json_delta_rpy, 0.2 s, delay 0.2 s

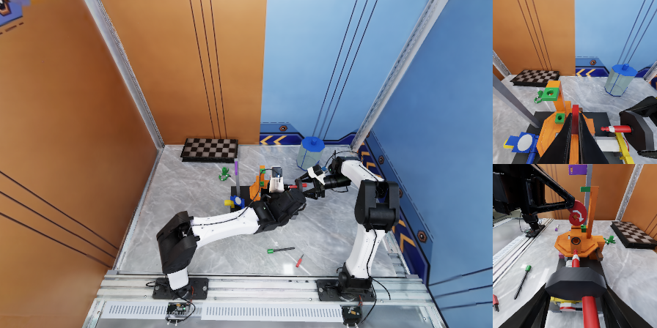R 347 -162 174, -5 96 -26, 100 5 0, 63. L 324 -38 252, 97 3 -26, 3 -100 0, 9. Camera -131 52 897, 64 1 -77, 1 -100 -1

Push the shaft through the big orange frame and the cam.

{"right": {"position": {"x": 0.3, "y": 0.3, "z": 0.3}, "rotation": {"roll": -0.1, "pitch": 0.0, "yaw": -0.3}, "grip": 0.24}, "left": {"grip": 0.00}}
